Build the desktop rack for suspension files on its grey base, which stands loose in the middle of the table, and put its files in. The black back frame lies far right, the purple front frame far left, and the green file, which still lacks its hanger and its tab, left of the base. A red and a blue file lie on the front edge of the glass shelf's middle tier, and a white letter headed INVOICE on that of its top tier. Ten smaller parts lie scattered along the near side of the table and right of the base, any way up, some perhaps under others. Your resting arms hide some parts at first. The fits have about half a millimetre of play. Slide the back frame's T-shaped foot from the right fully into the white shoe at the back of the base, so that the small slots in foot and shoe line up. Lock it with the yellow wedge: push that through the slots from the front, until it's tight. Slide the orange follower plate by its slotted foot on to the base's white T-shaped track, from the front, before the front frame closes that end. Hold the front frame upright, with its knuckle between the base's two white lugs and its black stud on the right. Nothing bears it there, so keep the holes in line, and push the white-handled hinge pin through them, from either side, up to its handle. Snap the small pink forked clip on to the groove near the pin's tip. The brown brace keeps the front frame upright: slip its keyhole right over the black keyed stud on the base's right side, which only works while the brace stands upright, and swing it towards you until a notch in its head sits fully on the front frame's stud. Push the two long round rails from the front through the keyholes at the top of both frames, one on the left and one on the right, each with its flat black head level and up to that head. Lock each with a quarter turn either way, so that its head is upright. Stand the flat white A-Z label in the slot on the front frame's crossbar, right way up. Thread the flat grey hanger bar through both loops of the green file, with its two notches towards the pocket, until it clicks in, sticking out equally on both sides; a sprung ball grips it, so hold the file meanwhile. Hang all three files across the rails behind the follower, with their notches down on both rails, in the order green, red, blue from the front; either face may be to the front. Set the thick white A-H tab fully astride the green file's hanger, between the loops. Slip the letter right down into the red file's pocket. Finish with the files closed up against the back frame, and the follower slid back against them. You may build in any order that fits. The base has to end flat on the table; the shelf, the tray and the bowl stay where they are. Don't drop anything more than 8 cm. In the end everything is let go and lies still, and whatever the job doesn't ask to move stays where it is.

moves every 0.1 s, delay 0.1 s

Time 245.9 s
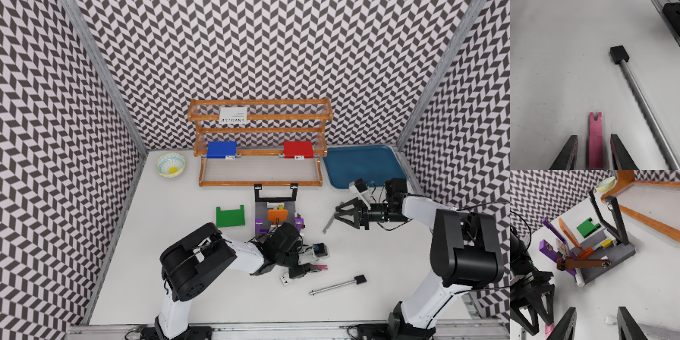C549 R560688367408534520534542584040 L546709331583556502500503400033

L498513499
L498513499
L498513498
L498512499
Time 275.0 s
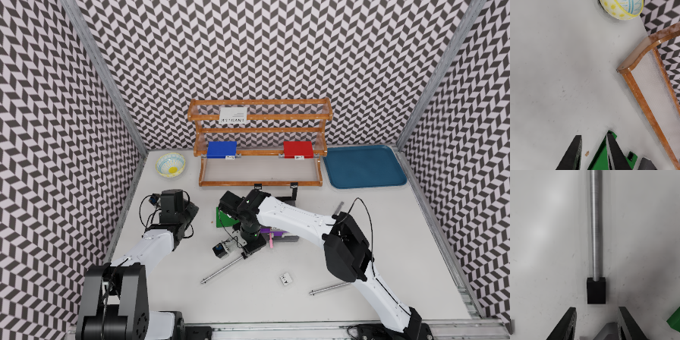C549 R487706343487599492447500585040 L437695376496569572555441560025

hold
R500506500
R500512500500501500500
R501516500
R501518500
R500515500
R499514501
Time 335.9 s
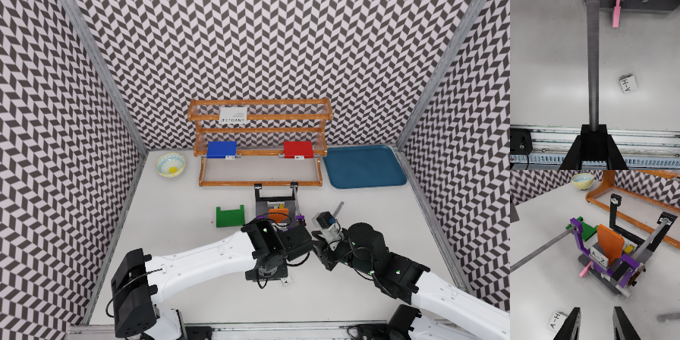C549 R533675339437551558570506571032 L502681317499599515600500506022

L500500505
L500500505
L500500504
L500500502
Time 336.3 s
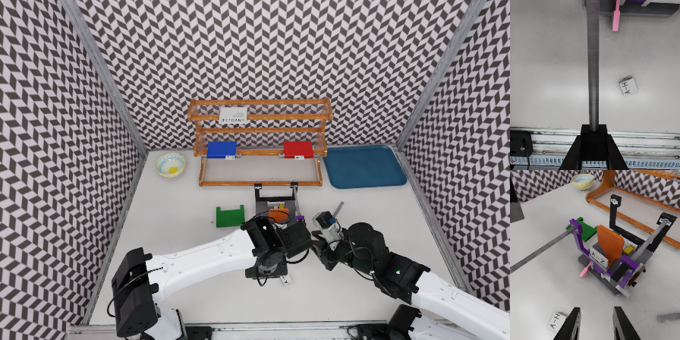C549 R533675339437551558570506571032 L502681318499599515600500506022

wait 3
L500500502
L499500503501501500490
L499500504
L498501505
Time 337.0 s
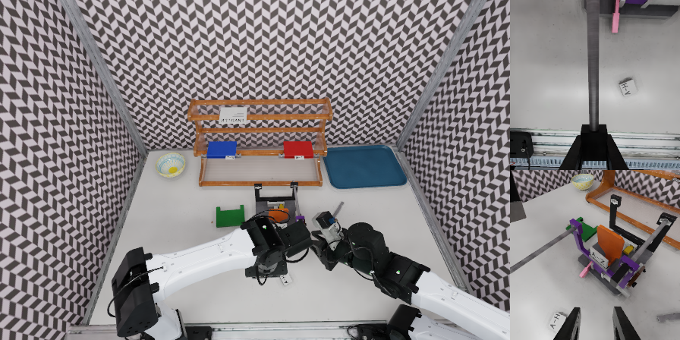C549 R533675339437551558570506571032 L501681319499599516600500506022

L498501505501501501490
L498501505500502501490
L498501506
L499501507
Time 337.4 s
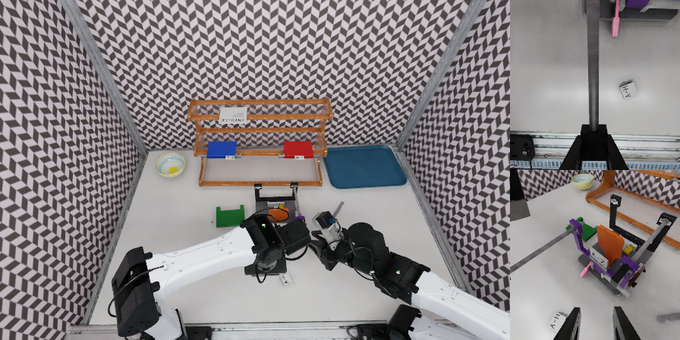C549 R533675339437551558570506571032 L501682321498599516600501505022

L500500508
L500500508
L500500508
L500500508
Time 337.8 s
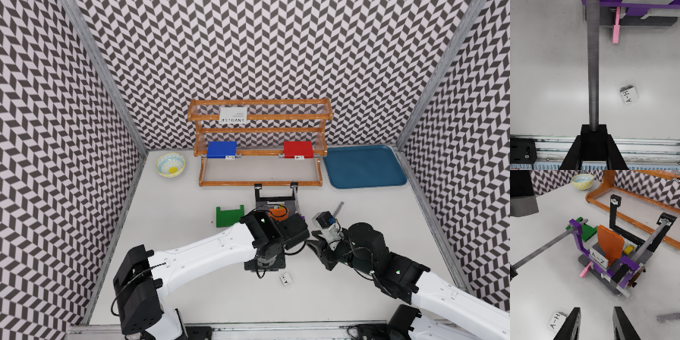C549 R533675339437551558570506571032 L501682323498599516600501504022

L500500507
L500500506
L500500505500499499490
L500500505
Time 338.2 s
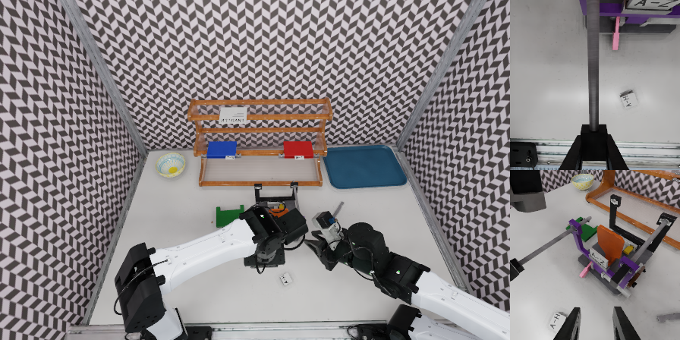C549 R533675339437551558570506571032 L500682326498599517600501504022

L500500503
L500500502
hold
hold
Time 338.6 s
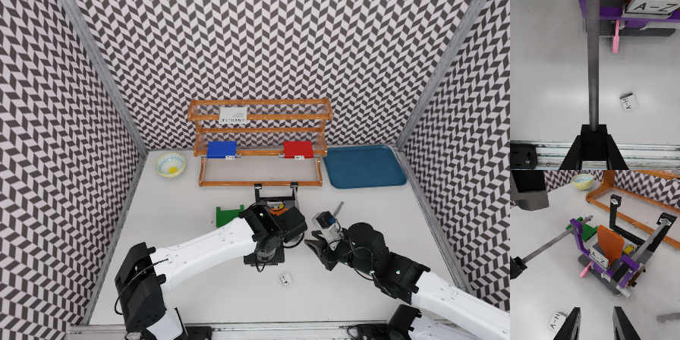C549 R533675339437551558570506571032 L500682327498599517600501504022

L500500502
L500500503
L501500505499500500490
L501499506
L501499508
L500500508
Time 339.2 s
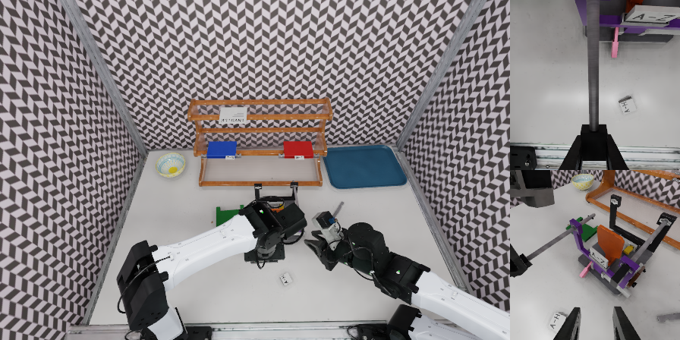C549 R533675339437551558570506571032 L501682329498599517600501505022

L500500509
L500500510
L500500510
L500500510
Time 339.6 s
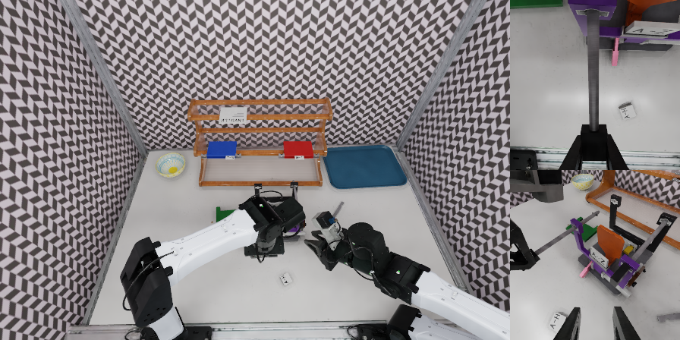C549 R533675339437551558570506571032 L500682333498599517600501505022

L500500510
L500500511
L501500511
L501499511
